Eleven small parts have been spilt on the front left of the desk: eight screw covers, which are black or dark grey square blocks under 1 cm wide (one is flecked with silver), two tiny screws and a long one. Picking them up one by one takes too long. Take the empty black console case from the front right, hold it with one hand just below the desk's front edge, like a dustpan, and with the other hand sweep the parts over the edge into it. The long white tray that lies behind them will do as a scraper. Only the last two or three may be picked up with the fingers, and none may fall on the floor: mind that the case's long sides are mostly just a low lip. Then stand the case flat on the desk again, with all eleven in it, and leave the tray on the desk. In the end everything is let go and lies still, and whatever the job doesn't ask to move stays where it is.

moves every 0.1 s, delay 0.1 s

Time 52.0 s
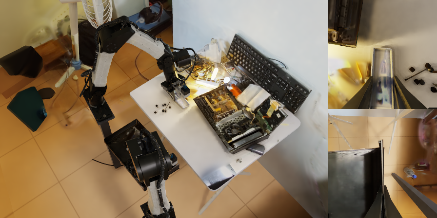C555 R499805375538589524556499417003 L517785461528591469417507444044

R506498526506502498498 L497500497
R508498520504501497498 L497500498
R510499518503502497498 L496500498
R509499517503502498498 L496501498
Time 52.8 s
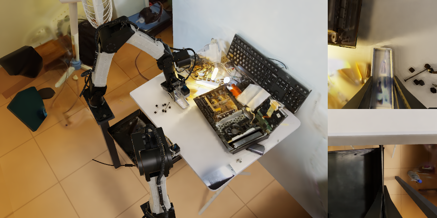C555 R501804384538588528557501418003 L517785461529591469417507444044

R506501510502503498498 L497500499
R505502506501503498498 L497500499
R505503503501503498498 L497500499
R505503503501503498498 L497500499
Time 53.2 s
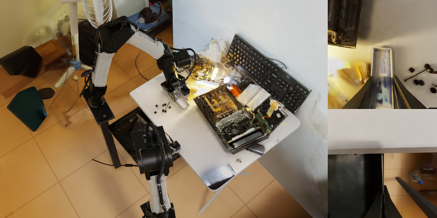C555 R501803386538588528557502418003 L517785461529591469417507444044

R505502503501503499498 L497500499
R504502503501503499498 L497500499
R503501503502503499498 L497500500
R502500504502502499498 L497500500
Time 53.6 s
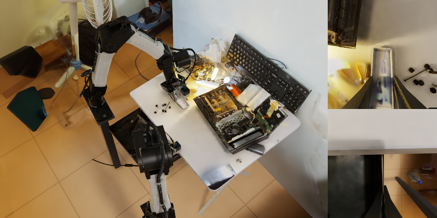C555 R502804386538588527557501418003 L517785461528591469417507444044

R502499504503502499498 L498500500
R501499504503502499498 L498500500
R500499504503502500498 L498500500
R500499502 L498500500
